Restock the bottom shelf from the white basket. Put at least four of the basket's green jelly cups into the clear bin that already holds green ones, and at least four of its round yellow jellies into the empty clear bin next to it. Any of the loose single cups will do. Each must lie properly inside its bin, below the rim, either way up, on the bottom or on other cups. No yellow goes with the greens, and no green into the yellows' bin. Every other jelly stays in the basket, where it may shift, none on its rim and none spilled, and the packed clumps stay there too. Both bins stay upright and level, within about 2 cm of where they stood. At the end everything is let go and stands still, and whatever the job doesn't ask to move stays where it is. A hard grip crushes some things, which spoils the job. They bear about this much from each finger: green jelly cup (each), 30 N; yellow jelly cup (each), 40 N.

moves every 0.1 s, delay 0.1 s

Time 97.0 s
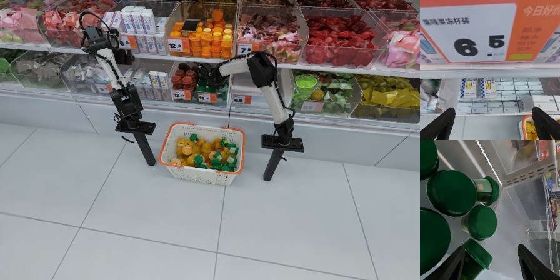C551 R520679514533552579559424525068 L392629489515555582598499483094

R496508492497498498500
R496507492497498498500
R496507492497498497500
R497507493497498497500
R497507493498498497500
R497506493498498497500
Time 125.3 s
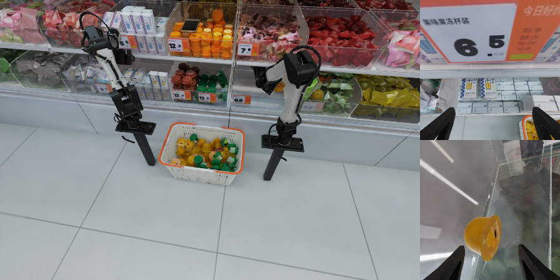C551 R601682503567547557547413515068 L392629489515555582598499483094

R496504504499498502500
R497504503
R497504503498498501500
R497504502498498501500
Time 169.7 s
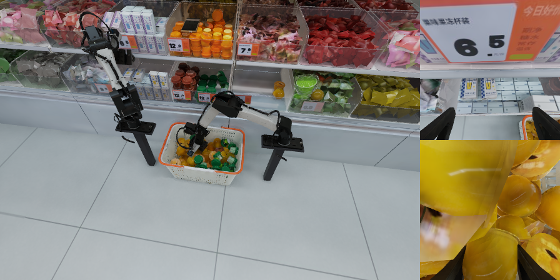C551 R478768443484599497414488550059 L392629489515555582598499483094

R500431503506507503500
R506421503508510503500
R511415503509513503500
R520413502511515502500
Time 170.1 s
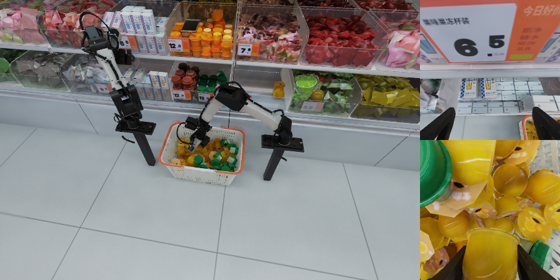C551 R482756444485599503418486556059 L392629489515555582598499483094

R525415502512516501500
R530418502512517501500
R534421503513518502500
R539423504514518502500
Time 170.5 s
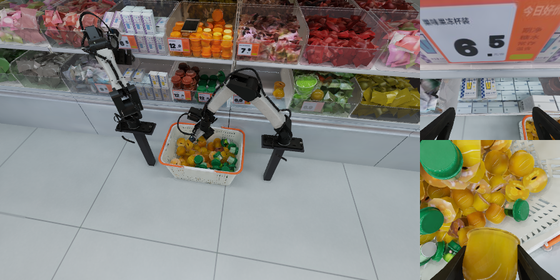C551 R489731445486598517430478568059 L392629489515555582598499483094

R541424504515519503500
R542425505515519503500
R545427506515519504500
R548429507516519504500
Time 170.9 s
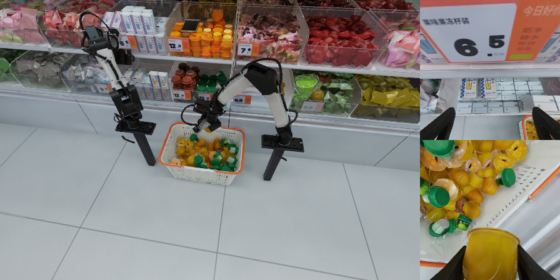C551 R500710446488594532444467576059 L392629489515555582598499483094

R552431507517519503500
R553432508517519503500
R555434509518519504500
R558436511518520504500
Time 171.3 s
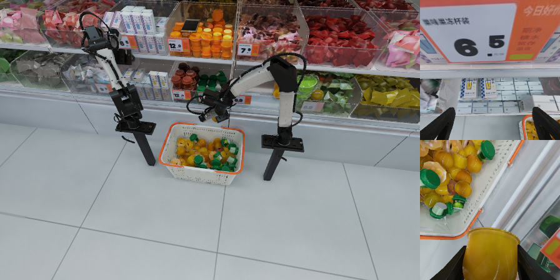C551 R512690448491587548462453579059 L392629489515555582598499483094

R560438512519520504500
R560442516519521504500
R561446518519521504500
R559452520519520504500
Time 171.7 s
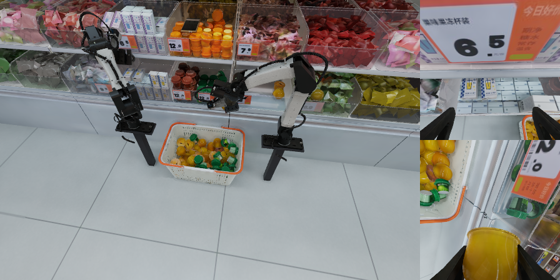C551 R525673451496579562481439577059 L392629489515555582598499483094

R558456521518520504500
R556462524518520504500
R554466526518520504500
R550471528519520505500
